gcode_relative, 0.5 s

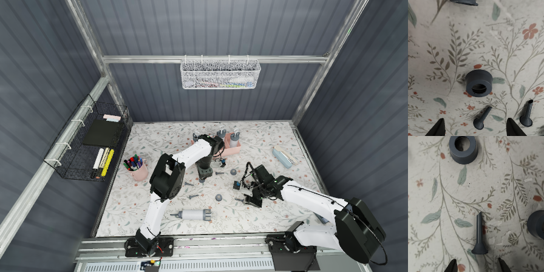R 186 -133 51, 12 39 -91, 95 -31 -1, 39. L 317 79 65, -4 17 -98, -97 -24 0, 57. Camera -127 74 900, 64 -1 -77, -2 -100 0

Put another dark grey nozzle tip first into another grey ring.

T1 G91 G1 X1.3 Y-1.8 Z-26.9 A0.0 B0.0 C0.0 S37.6
T2 G91 G1 X-0.8 Y-1.6 Z-36.8 A0.1 B0.0 C0.0 S56.4
